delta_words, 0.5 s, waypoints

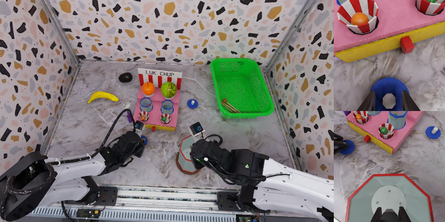R 116 666 256, -30 73 61, 88 -3 47, 20. L -105 806 345, 31 67 67, 91 1 -42, 31. Camera 843, 2 85 53, 100 -2 0

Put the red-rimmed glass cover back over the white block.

R right 2 tipaway 1 cw 1 tipleft 1 open 24 L left 1 down 10 near 3 cw 1 open 1
